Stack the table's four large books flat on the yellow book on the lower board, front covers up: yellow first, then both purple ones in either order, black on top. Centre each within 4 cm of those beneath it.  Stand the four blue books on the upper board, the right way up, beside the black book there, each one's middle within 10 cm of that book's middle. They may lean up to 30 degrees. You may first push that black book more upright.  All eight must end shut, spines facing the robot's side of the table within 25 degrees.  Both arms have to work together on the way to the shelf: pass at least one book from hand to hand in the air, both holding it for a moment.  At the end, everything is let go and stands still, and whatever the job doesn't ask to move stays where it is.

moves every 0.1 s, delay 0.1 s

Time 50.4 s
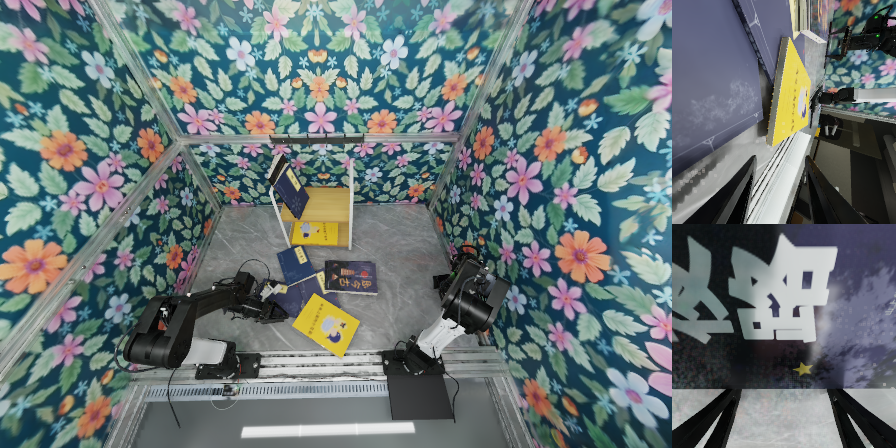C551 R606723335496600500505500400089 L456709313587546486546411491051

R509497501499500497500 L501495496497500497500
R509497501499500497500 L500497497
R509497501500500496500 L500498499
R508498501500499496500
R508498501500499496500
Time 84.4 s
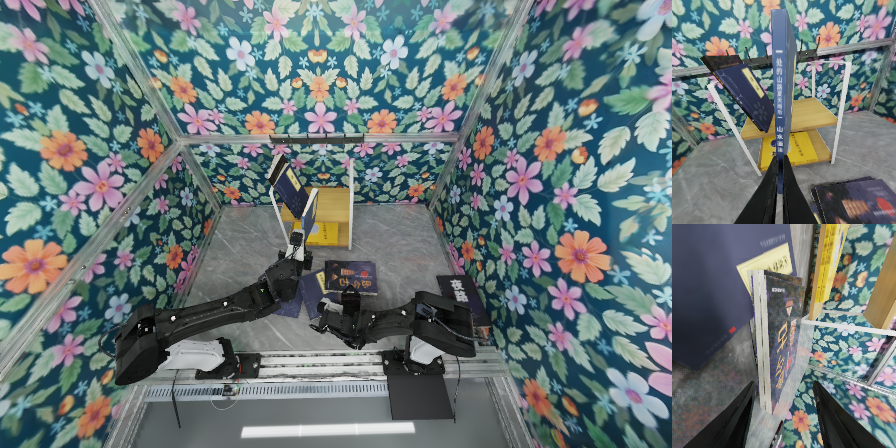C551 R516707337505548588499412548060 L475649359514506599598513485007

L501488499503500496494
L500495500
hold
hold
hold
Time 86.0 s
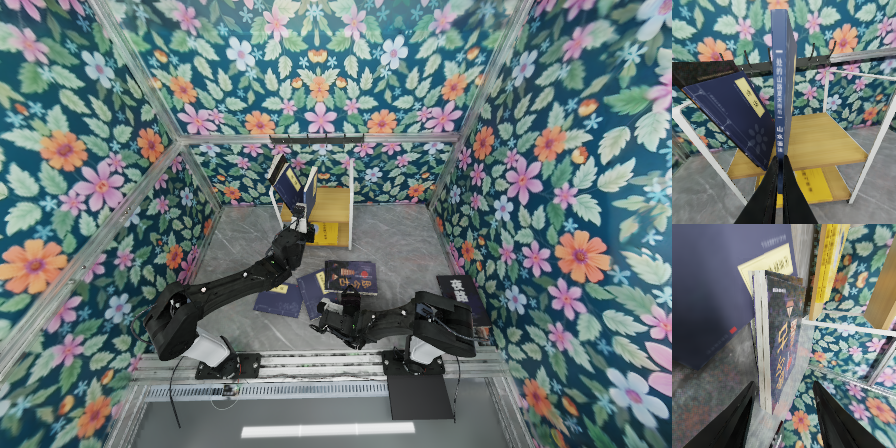C551 R516707337505548588499412548060 L475647385512503599599511488007

L495503543500504498494
L496502532500504498494
L489503521500503498494
L485505511500503498494
L479506509500503498494
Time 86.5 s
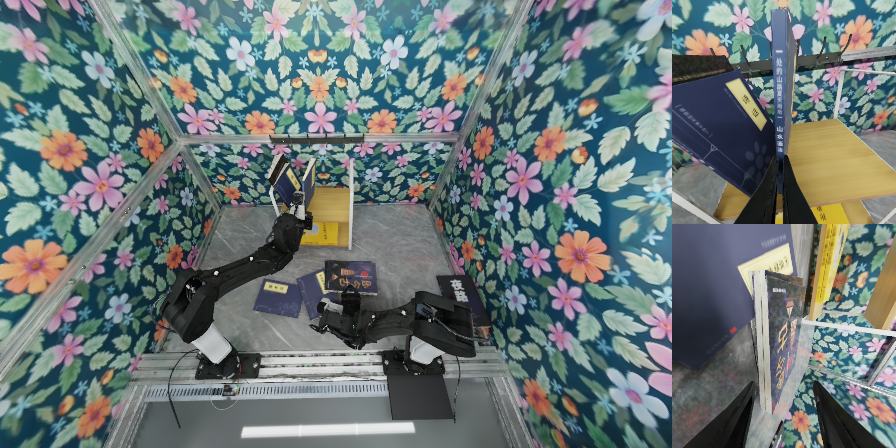C551 R516707337505548588499412548060 L472648398513503599599511487007

L473507508
L481513504
L489516499
L490520499
L491524499
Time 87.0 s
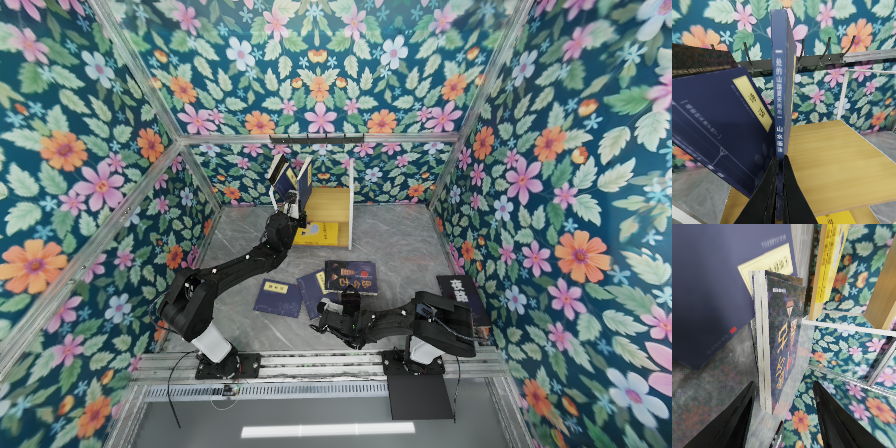C551 R516707337505548588499412548060 L468649400517501599598509483007

L490520501497499495514
L489519502496498491500
L489518503494498487510
L490520503493499486500
L489522493493499490500
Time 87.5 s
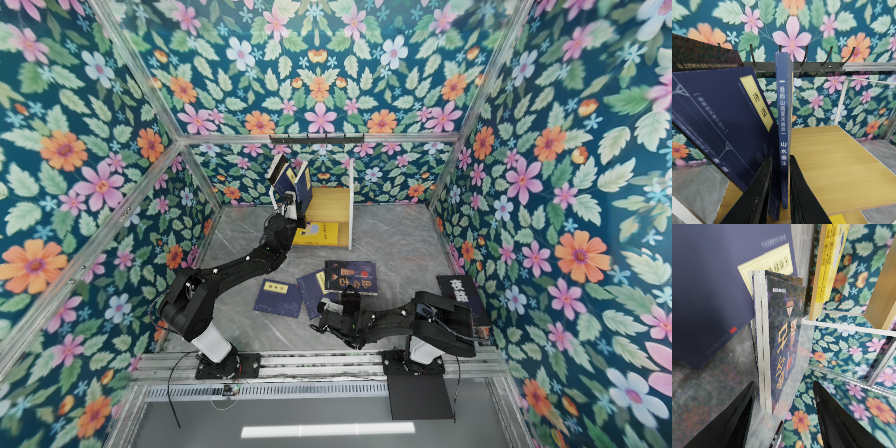C551 R516707337505548588499412548060 L467649400517498599599499483019

L489522486493499494500
L489521480494499497500
L490513484496499498500
L492509484497499499500
L494511485497500500500
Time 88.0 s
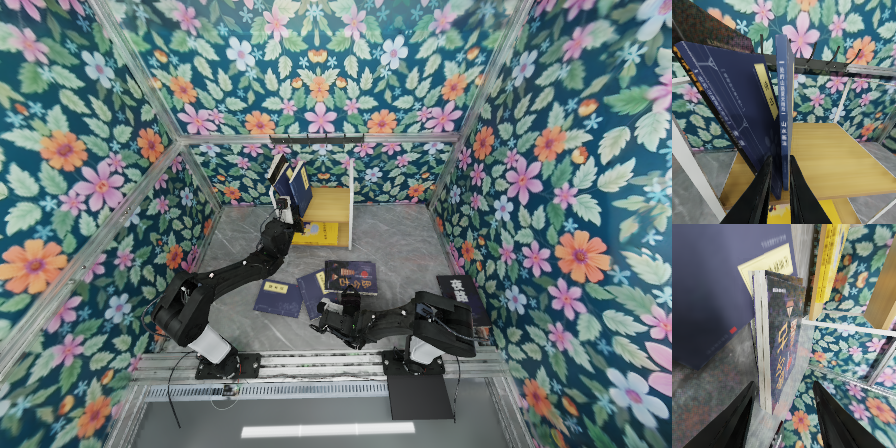C551 R516707337505548588499412548060 L464651396515500599598492485019

L495514485496500500500
L495513486496500500500
L495512487496499500500
L495513486496499501500
L494514486496499501500
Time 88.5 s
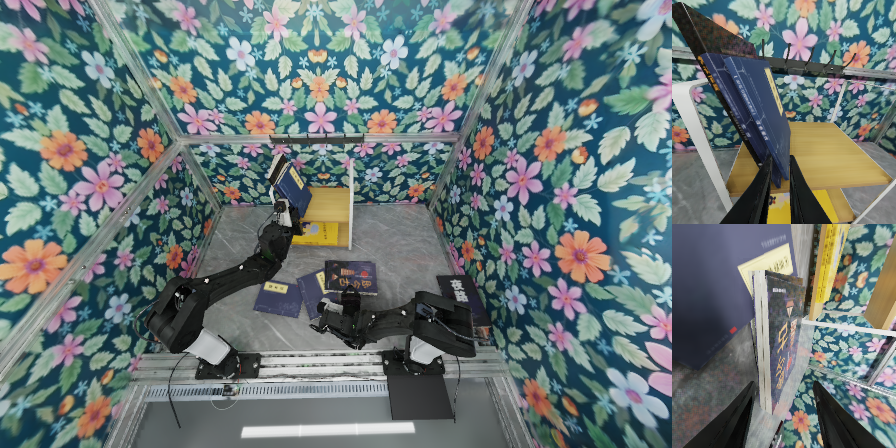C551 R516707337505548588499412548061 L464651392516499599598491484019

L494515489496499501500
L494515493496500501500
L495515495496500501500
L496515496496500501500
L496514496496500501500
L496514496496500501500
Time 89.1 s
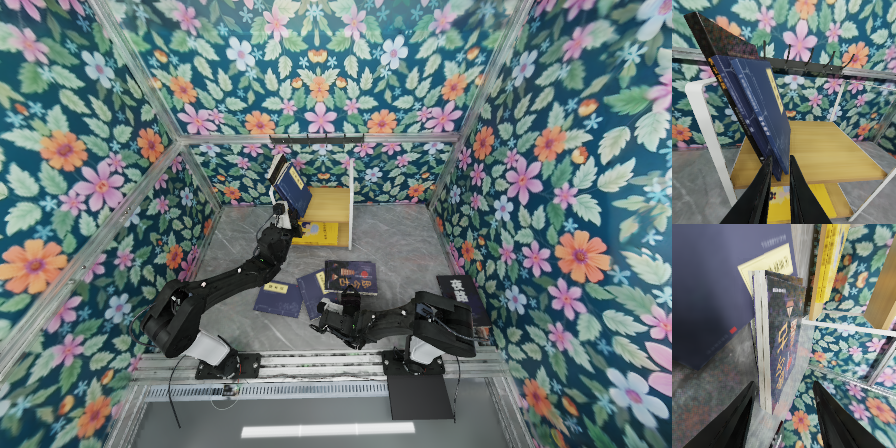C551 R516707337504548588499412548061 L463651390515499599598491485019

L497512497496500501500
L498508498497500501500
L498506499
L499505500
L500504500
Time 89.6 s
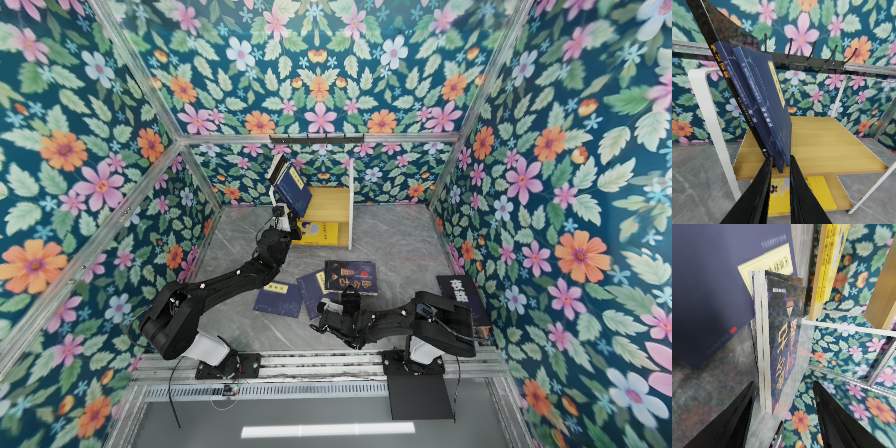C551 R516707337504548588499412548061 L463653389515502599598491485019

L500502500
hold
hold
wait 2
L498497486500500499508
L496494471500500499508
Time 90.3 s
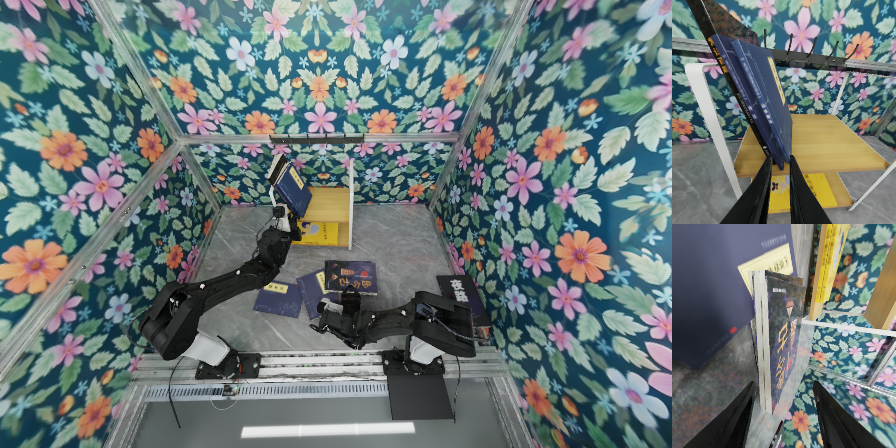C551 R516707337504548588499412548061 L462654389515503599599492485021

L495492464500500499505
L502498469494497495500
L507512477487493492500
L512530488480491490500
L513535496477489489500
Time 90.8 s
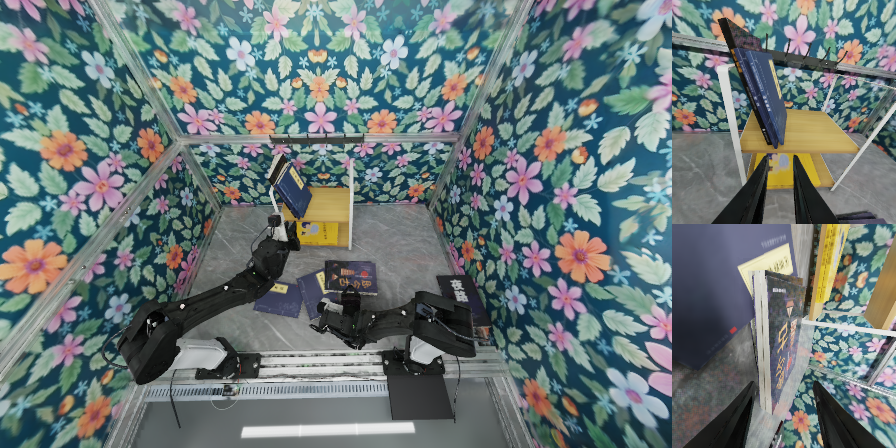C551 R516707337504548588499412548061 L464653376516507599598485486027

L513533503477488487500
L514537504476487487500
L515541502475488488494
L515542500475488488494
L515541499475488488493
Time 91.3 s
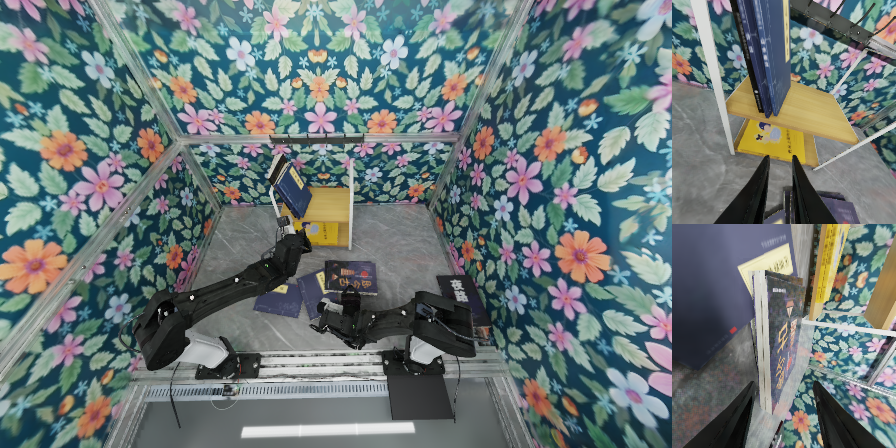C551 R516707337504548588499412548061 L471664376508532594594467503023

L515541498475488488500
L516541497475489488500
L517542496475490487500
L519542495475490487495
L520542494474490487495
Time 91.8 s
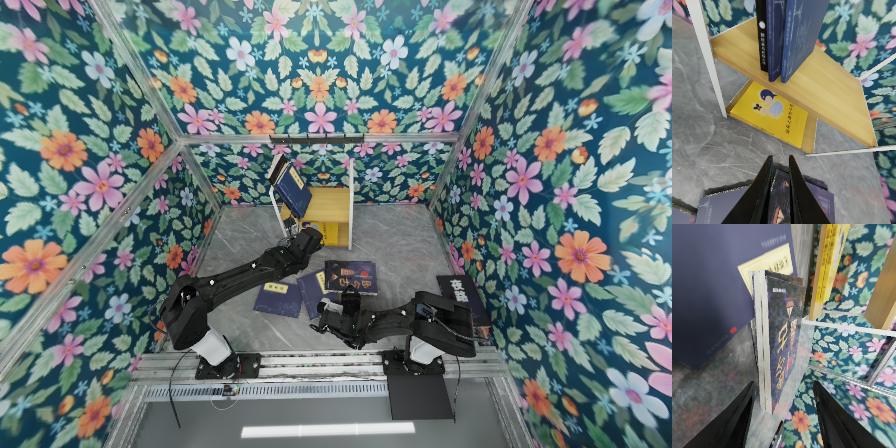C551 R516707337504548588499412548061 L477675377504556583586455526017

L520541494474491487494
L519542494474491487500
L518542494474491487500
L518542494474490488500
L517541495473490488500
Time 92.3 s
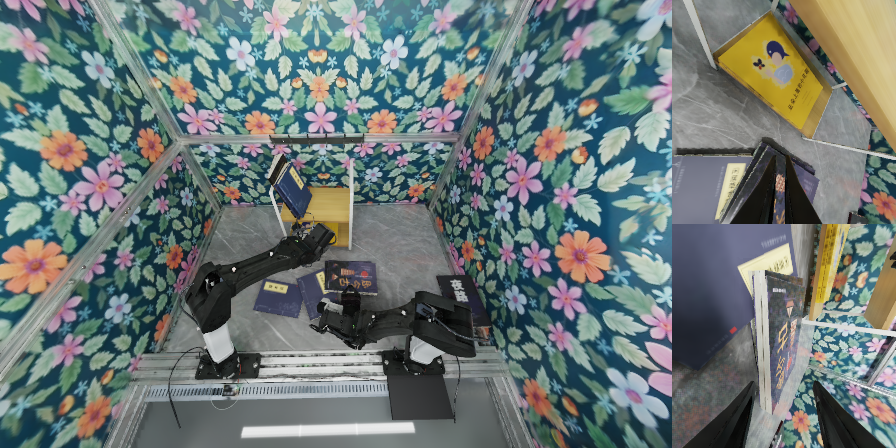C551 R516707337504548588499412548061 L485686376508574567574451545010

L516541495473490488500
L516541495473490488500
L516541494473490488500
L517541494473490488490
L517540493473491488490
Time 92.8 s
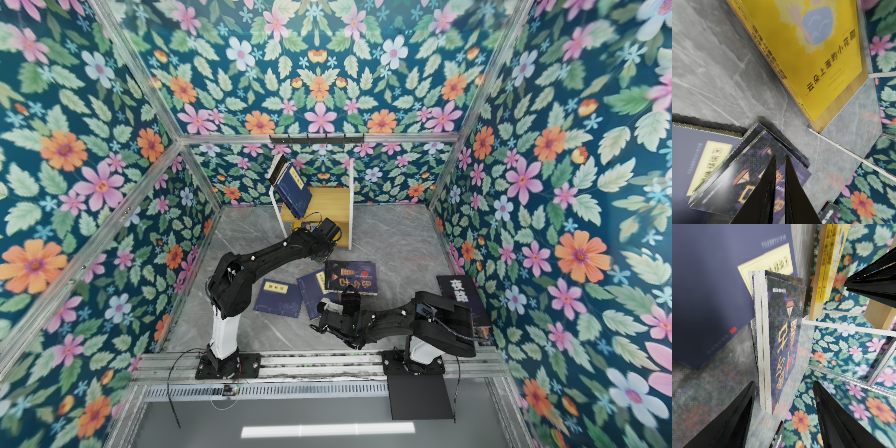C551 R516707337504548588499412548061 L494699376517589543558456569006

L511531493480493491500
L505528493485496496500
L501526494489498501500
L499529496491499503500
L497532498492499505500
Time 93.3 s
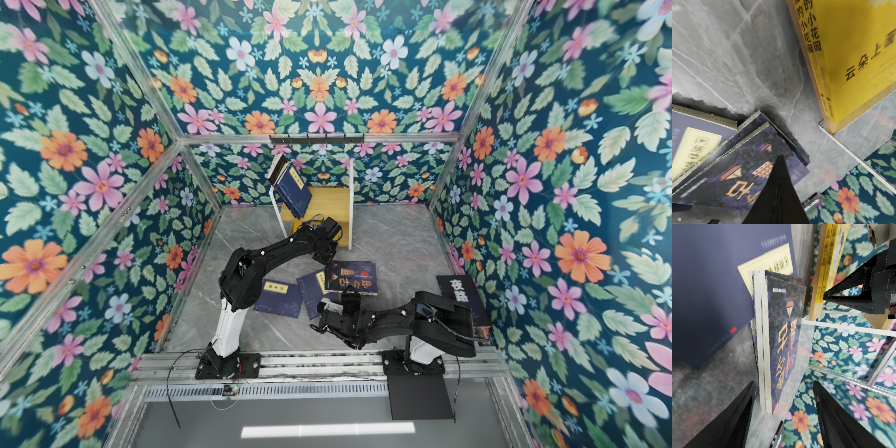C551 R516707337504548588499412548061 L498706375525593528549463579000

L496527498493499505500
L495522498495499504500
L496518499496499503500
L496518499496499503500
L495520499496499503500
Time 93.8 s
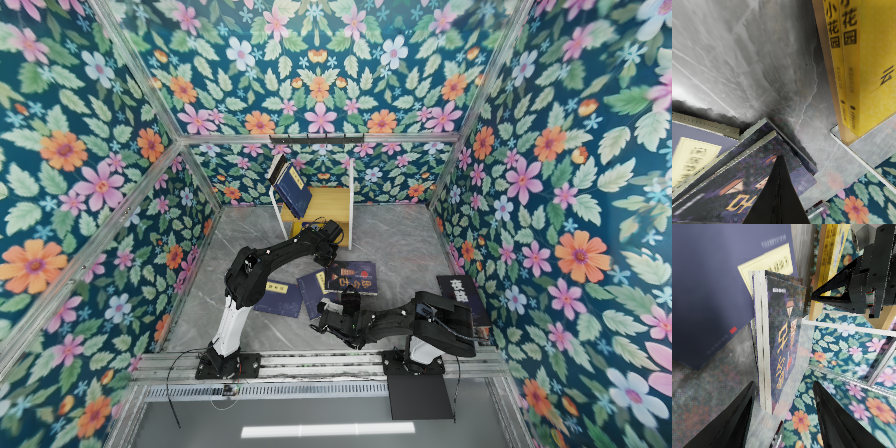C551 R516707337504548588499412548061 L498711374523594525549467580000

L495522498496499503500
L494524498496499503500
L493526497495499504500
L493526496495499504500
L494524497495499504500
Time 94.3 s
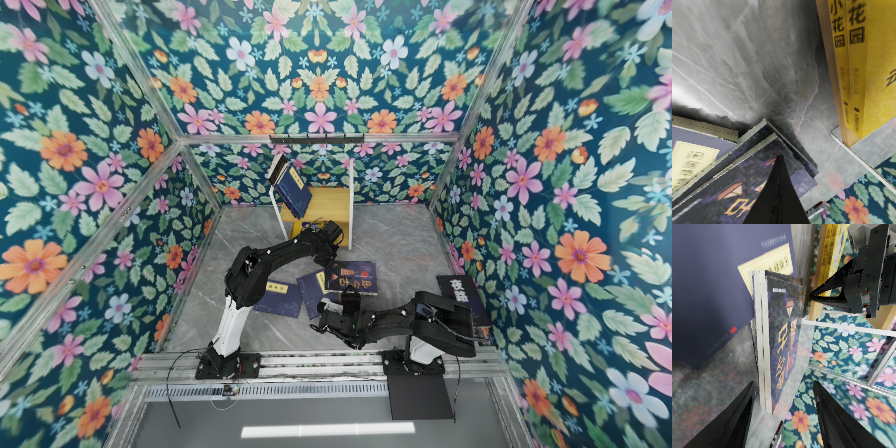C551 R516707337504548588499412548061 L498712374523594525549466580000

L494522497495499504500
L494521497495499504500
L494519497496499504500
L494519497496499503500
L494518497496499503500
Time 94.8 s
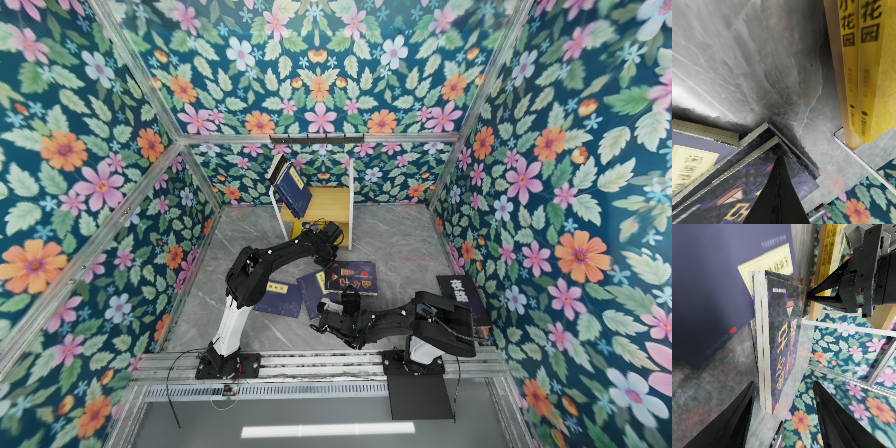C551 R516707337504548588499412548061 L498713374522594525549467581000

L494517497496499503500
L495512498497500503500
L496509498497500502500
L496508498498500502500
L497508499
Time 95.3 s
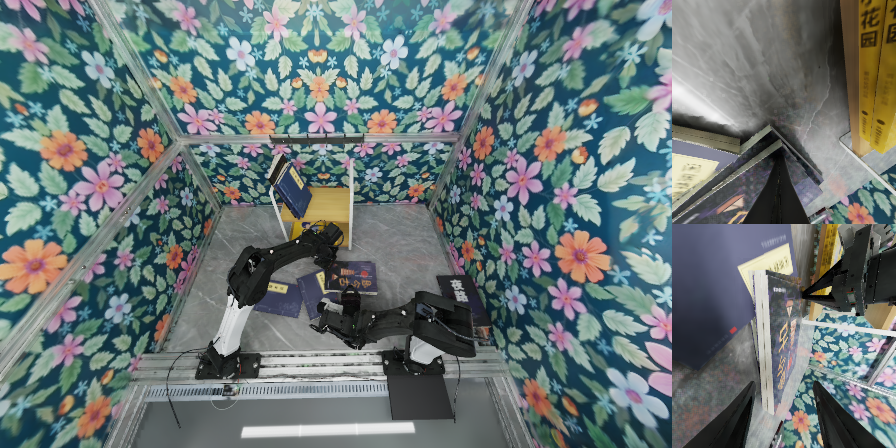C551 R516707337504548588499412548061 L498716374522595523549469581000

L497508499
L497507499
L497507499
L497507499
L497507499
L497507499
L497507499
L497507499
L497507499
L497508499
L496510498
L496511498
L496513498
L495514497
L495515496498500502500
L495515496498500502500
L494515496498500503500
L494514495498500503500
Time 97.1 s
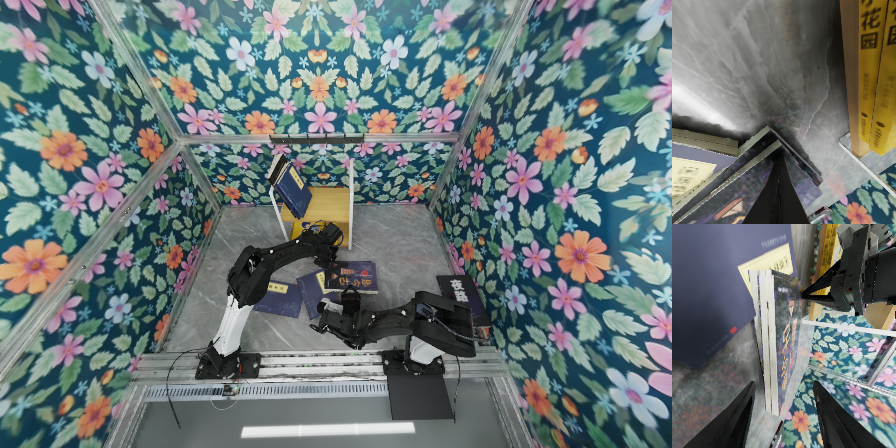C551 R516707337504548588499412548061 L498716374522595524549468581000

L494514495497500503500
L494514495497500503500
L494514495497500503500
L495514495498500503500
L495514495498500503500
L495514495498500503500
L494514495497500503500
L494514495497500503500
L494514495497500503500
L495514495498500503500
R500506501501499500500 L495514495498500503500
R500511503 L495513495498500503500
R500517504502499500500 L494514495497500503500
R501519504503499500500 L494514494497500503500
R501518505504499501500 L494514495497500503500
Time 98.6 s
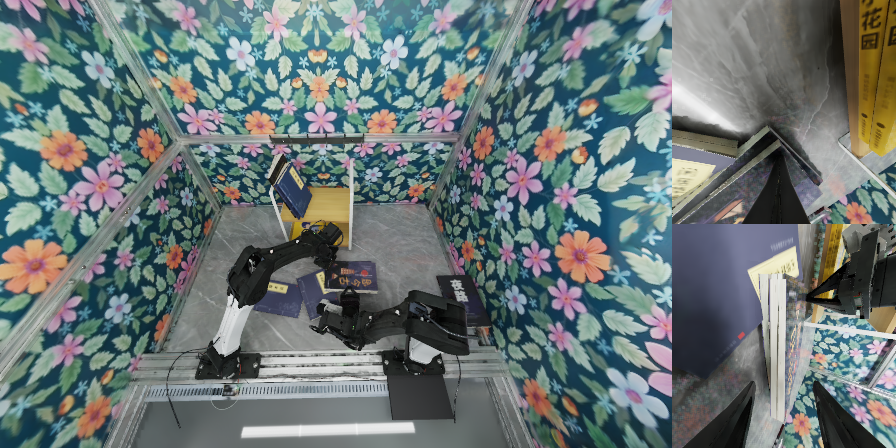C551 R515711337504547588498412547061 L498716374523594524548468581000

R500515506505499502500 L495514495498500503500
R500508512504500502500 L495514495498500503500
R500501518504501502500 L495514495498500503500
R502499520 L494514495497500503500
R501499519 L494514494497500503500
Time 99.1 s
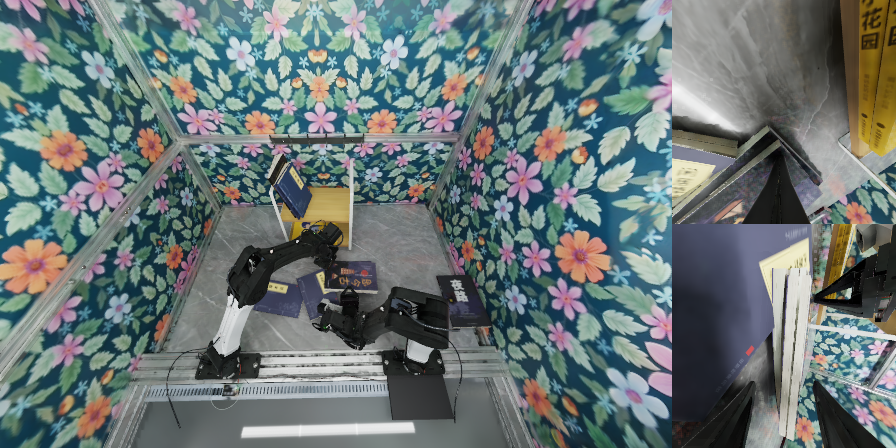C551 R515715341504544590499410544061 L498716374523594524548468581000

R500500518 L494514494497500503500
R499501518 L495514495498500503500
R499501519499497500500 L495514495498500503500
R498501519499497500500 L494514495498500503500
R497495513504497501484 L494501494497500503500
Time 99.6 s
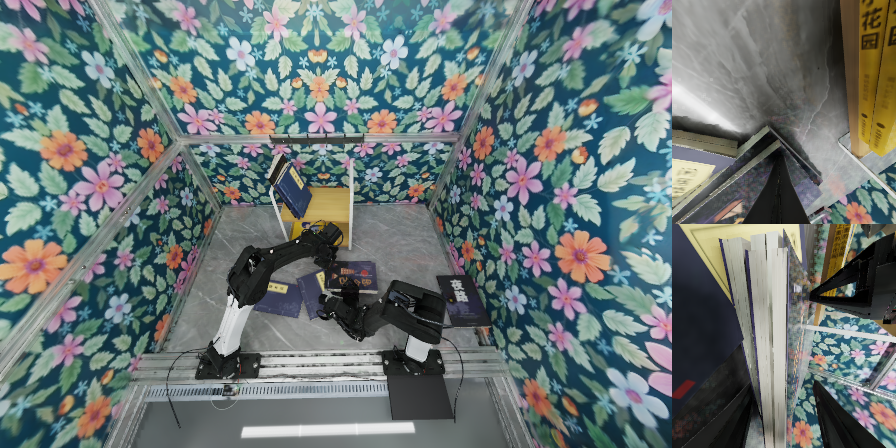C551 R516715348505544590499410544061 L498716374523594524548468581000

R495490507509497501484 L494488494497500503500
R494488504513497501472 L490476490500503500514
R496485505516499502481 L486464484502505497507
R496481506514500504477 L479457477506510492511
R496478505512501505485 L475451471510514487500
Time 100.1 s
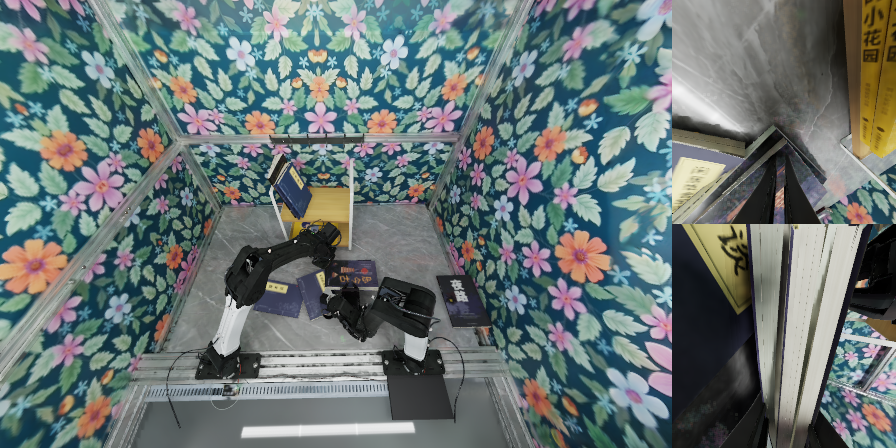C551 R517716351504538592495408538027 L494715372522595522549469582009

R496482503508500504488 L487453482511512487505
R497492499502498500480 L493450488515514483509
R497493499502498501480 L499446493519516479509
R497493499502498501480 L498453492516513482505
R497485499 L497445493518514480509
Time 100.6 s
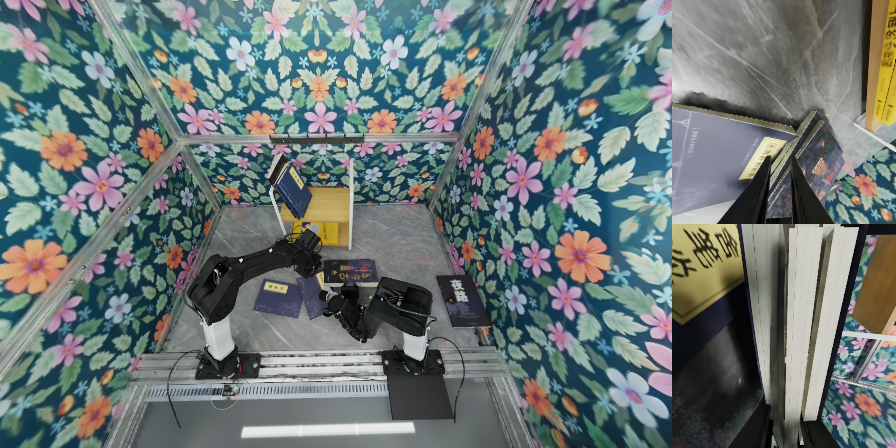C551 R517713352505531595498405532021 L482710361533592522555462575022

R497477499 L498442493521516478509
R497463499 L491444484521518478513
R497452499502499502490 L490442483521518477509
R497452501504500503490 L498446490520516480505
R496463502504501504490 L497447487520517480509
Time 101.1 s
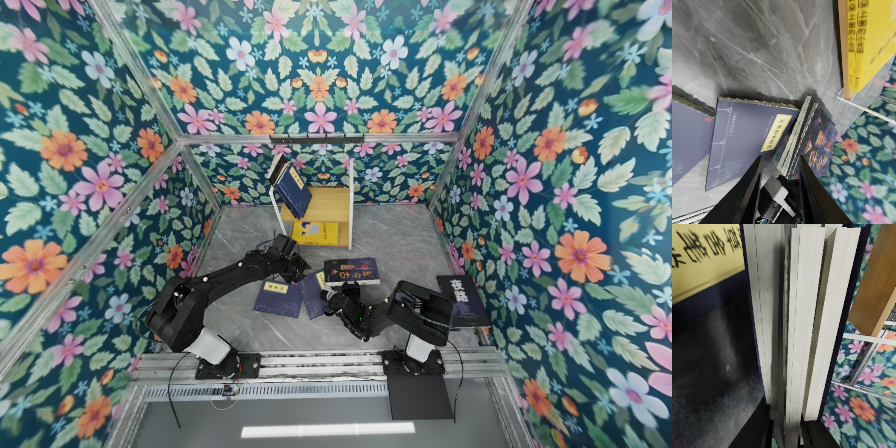C551 R517706352503534594495406534020 L474700354553581527554444562038

R496478502504501503490 L494447483521518479509
R497486502504501503490 L496453486518515483505
R495484503505501505490 L495449484520516482509
R494482503506501506490 L494448481521518480509
R494481503506502507490 L494457483518515484505
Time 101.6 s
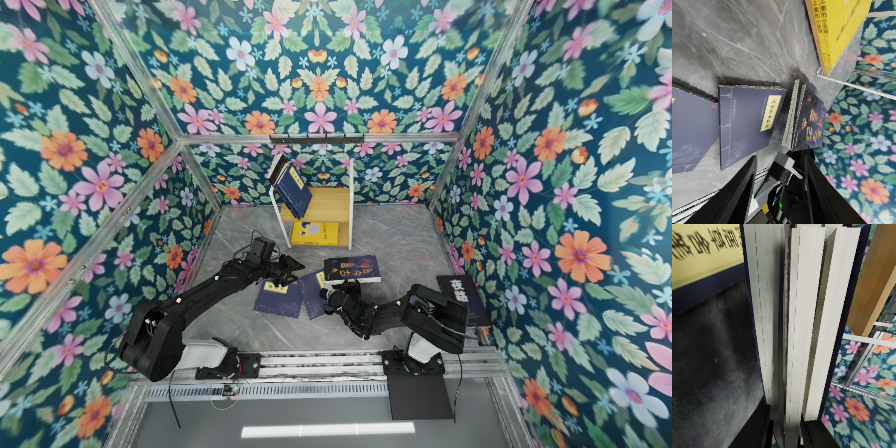C551 R517703351504535594492407535020 L469692349567569527551430550051

R495481504506502507490 L492453479520517483509
R496482504506502507490 L492451476521519481509
R498484504505502506490 L492459478518516484505
R500489503504502504490 L493459476519516485509
R501494502502502502490 L495460474518517485509
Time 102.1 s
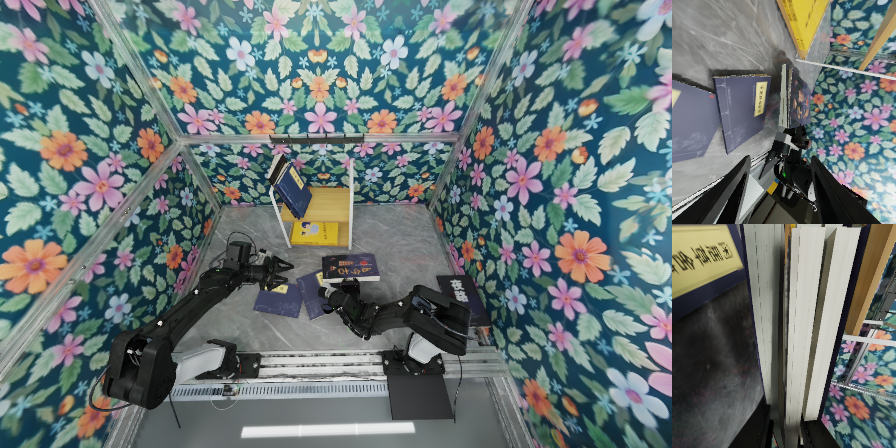C551 R516700352502532595496405532020 L461683343582551526541416535065

R501498501 L491462474518516485505
L495467478516514488500
L499470478516514490509
R501502499 L499472479515513491509
R501502499 L497471481515511491505
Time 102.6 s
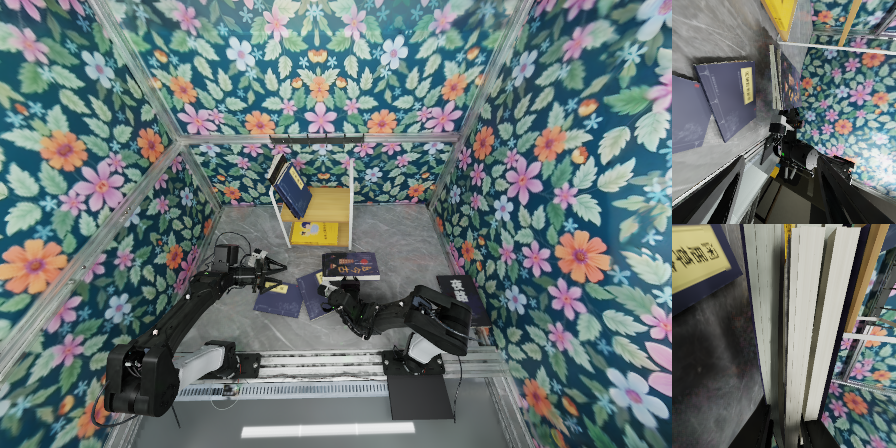C551 R516698352503530595498405530020 L457677338590539521534409525078

R501502499 L498471483515510492500
R501502500 L500470484515509492500
R500502500 L500469486515509492500
L499468487516508493500
L499468488516508493500
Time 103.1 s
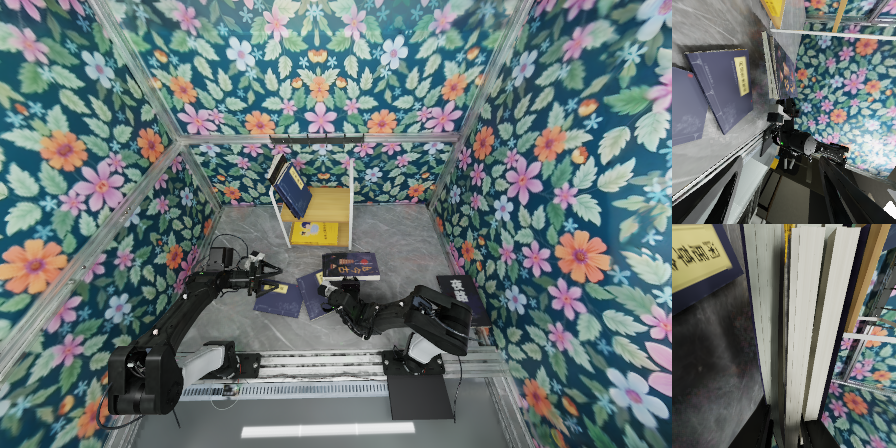C551 R516698352503530595498405530020 L454675335593532517529407521080

L500471489515507494500
L502475491513506495500
L503477493512505496500
L504477495512504496500
L503477496512504496500
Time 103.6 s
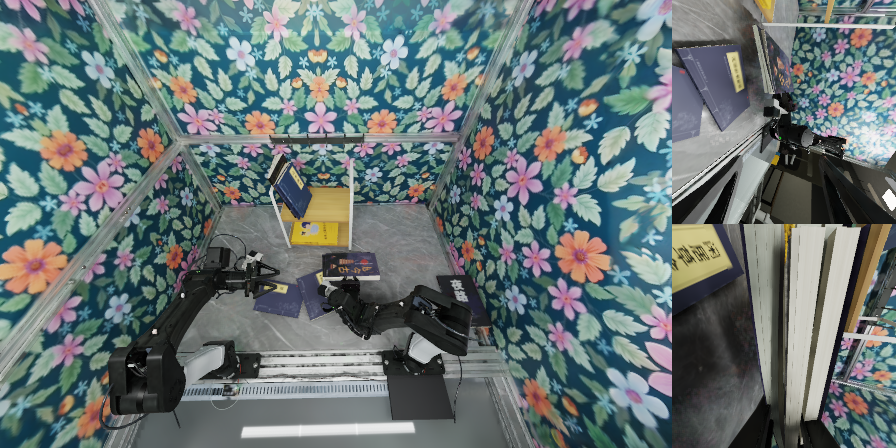C551 R516698352503530595498405531020 L453673333594529515527405517080

L503477497512504496500
L503479497511503497500
L502486497508502498500
L501493498505501499500
hold
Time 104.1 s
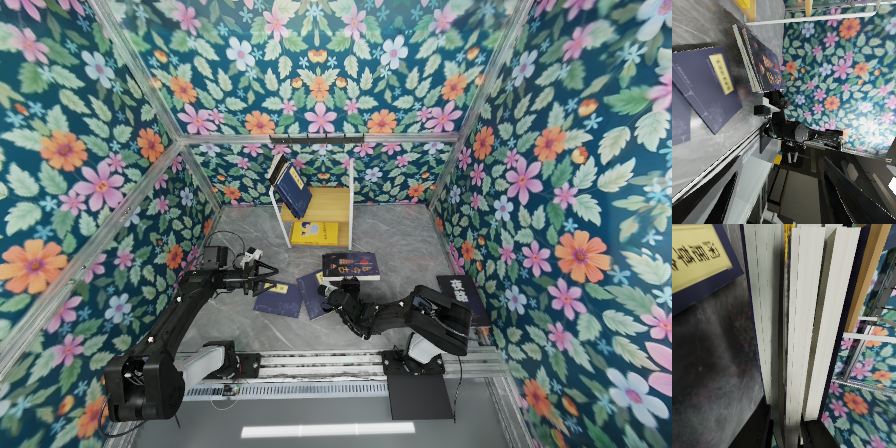C551 R516698352503530595498405531020 L454668332596525514524403508080

hold
hold
hold
hold
hold
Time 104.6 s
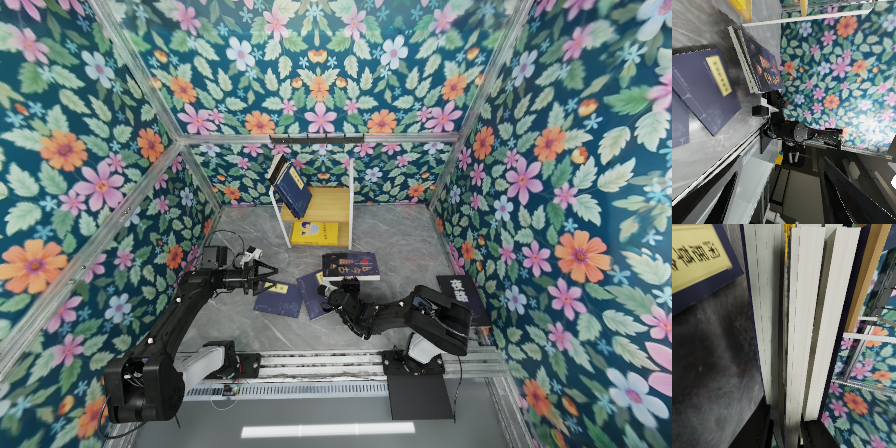C551 R516698352503530595498405531020 L454667332596524515524403505080

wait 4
R498488492501494500490
R497475483501488501490
R496466477502484502490
R496464473502482501490
R497472472501481497490
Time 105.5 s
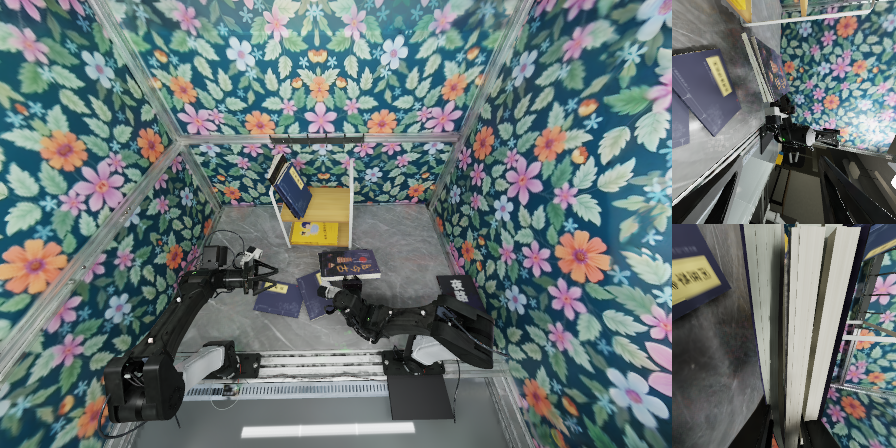C551 R514688349492526596503404527020 L454667332596524515524403505080

R497480472499480494490
R496481471499479493490
R495481471499478493490
R493480471500478494490
R490476471500478495490
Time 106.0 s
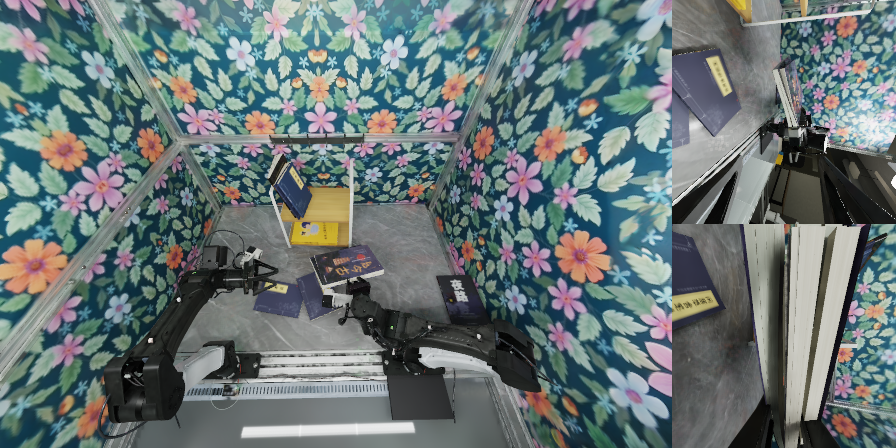C551 R514674340473523593501403524020 L454667332596524515524403505080

R488470471501478497490
R487465472502478498490
R488463472502478500490
R488463471502477500490
R488464470502477500490
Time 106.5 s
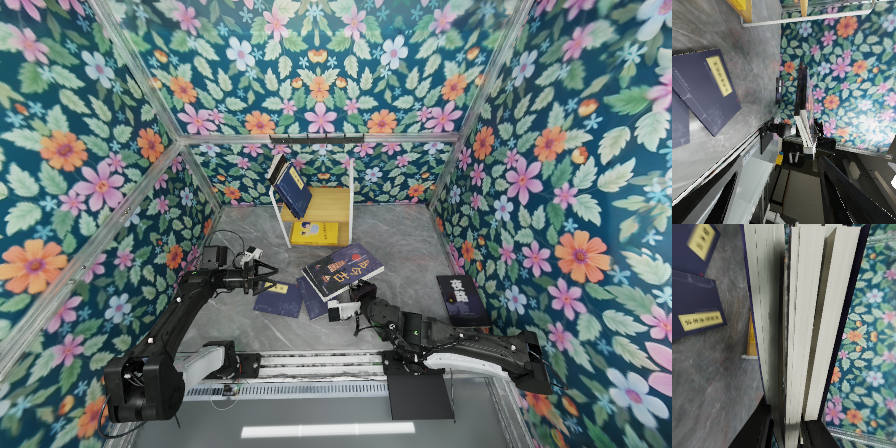C551 R512661329450521584495402521020 L454667332596524515524403505080

R487457465503474501490 L506481487498501497500
R486450461503471502490 L512460474496502494500
R486443457504469503490 L517442463496503491500
R486440455504468504490 L519431458495503489500
R486441453505467504490 L518430459493504488500
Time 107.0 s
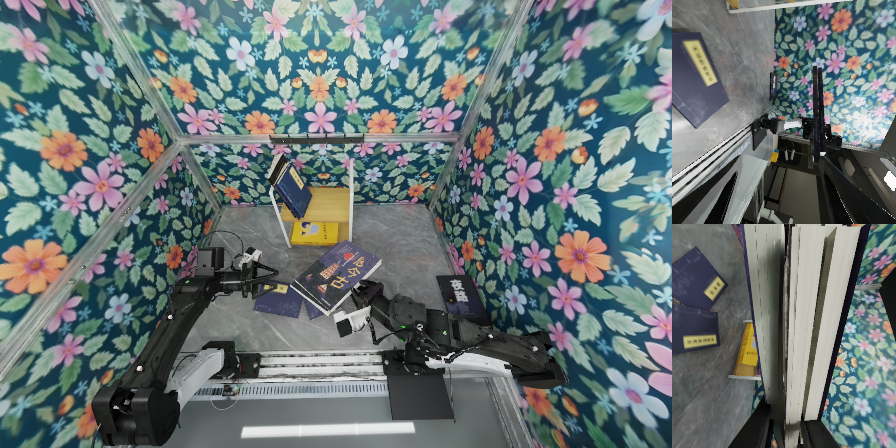C551 R509642318428517567493402517020 L457657325597521513520402506080

R487442452505467504490 L518432461491504487500
R486445451505466503490 L516431461492505487500
R485445450505466503490 L515432462493505487500
R487463461504473502490 L509441470496504489500
R490479472503481502490 L505454479498502490500
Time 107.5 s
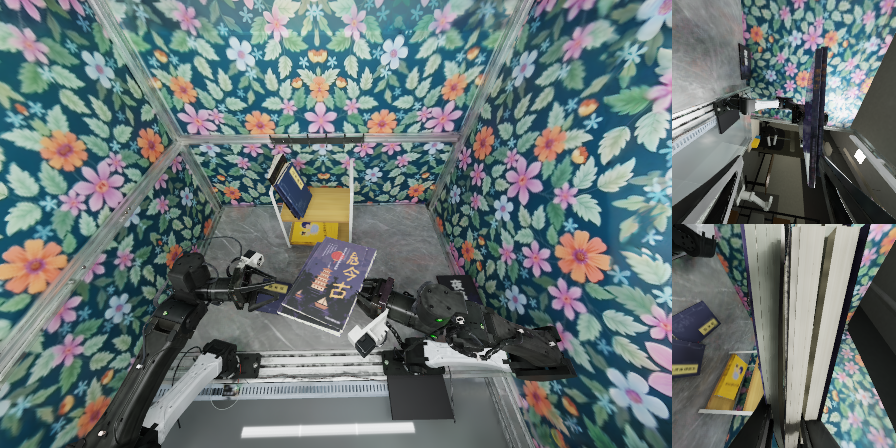C551 R507619304409511541493401511020 L464633307600507502507401510080

R493494482502488501490 L502467487499500492500
R494497487502491501490 L501475489500500494500
R495493490502493502490 L501478489502501495500
R495491490502493504490 L500479490504500495500
R496490492502495504490 L500480491504500495500
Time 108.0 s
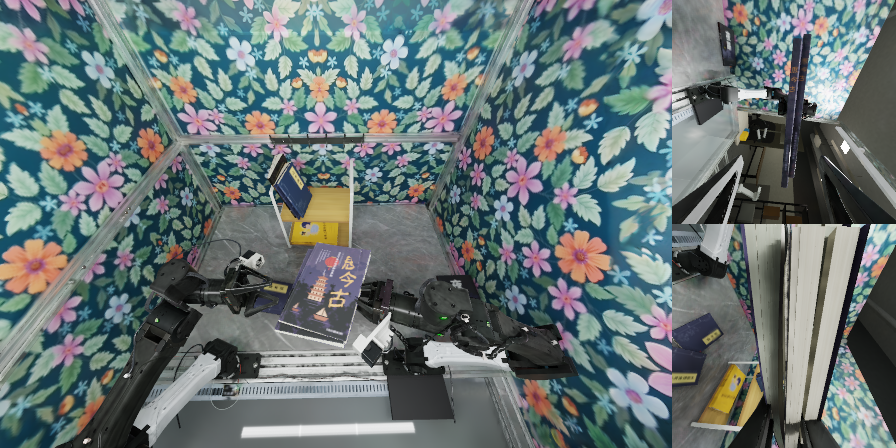C551 R506618300406513532490401509020 L466624302600500498501401514080

R497490495501496504490 L499481491505500495500
R498490497501498504490 L499481491505500495500
R499492500501499504490 L499481491505500495500
R500493501 L498483492505500496500
R501496502 L498486494505499496500
